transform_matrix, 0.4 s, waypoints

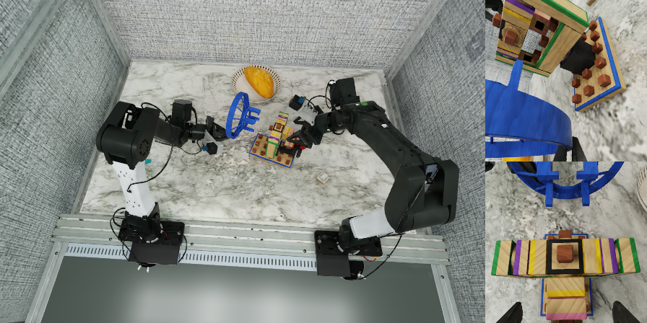R 307 -124 171, 23 66 -71, 94 -33 0, 70. L 336 82 80, 12 -96 -25, -48 17 -86, 4. Camera -173 11 865, 46 3 -89, 6 -100 0
right matrix: 0.239 0.943 0.232 0.307 0.670 -0.333 0.664 -0.124 0.703 -0.003 -0.711 0.171; gripper: 0.070
left matrix: -0.869 -0.480 0.122 0.336 -0.227 0.167 -0.959 0.082 0.440 -0.861 -0.254 0.080; gripper: 0.004

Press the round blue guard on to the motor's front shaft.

right matrix: 0.238 0.945 0.226 0.309 0.676 -0.328 0.660 -0.115 0.697 -0.004 -0.717 0.162
left matrix: -0.868 -0.481 0.122 0.336 -0.227 0.167 -0.960 0.082 0.441 -0.861 -0.254 0.080; gripper: 0.000
